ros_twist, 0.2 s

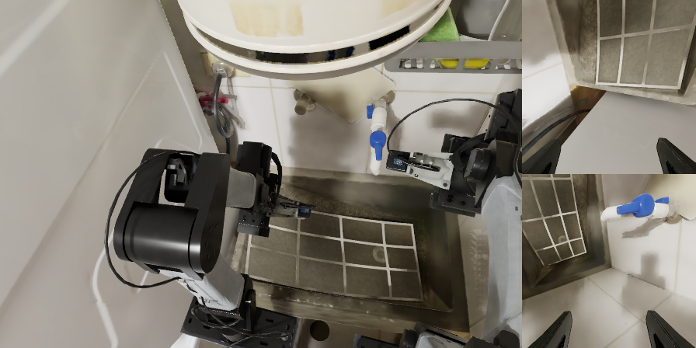R 292 -148 422, 54 20 -82, 84 -5 54, 69. L 267 196 231, 38 13 -91, -92 -4 -39, 90. Camera -108 -26 969, 51 27 -82, 28 -95 -14

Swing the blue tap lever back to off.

right_twist: {linear: {x: -0.002, y: 0.001, z: 0.001}, angular: {x: 0.00, y: 0.00, z: 0.00}}
right_gripper: {position: 0.070}
left_twist: {linear: {x: 0.000, y: 0.000, z: 0.000}, angular: {x: 0.00, y: 0.00, z: 0.00}}
left_gripper: {position: 0.092}
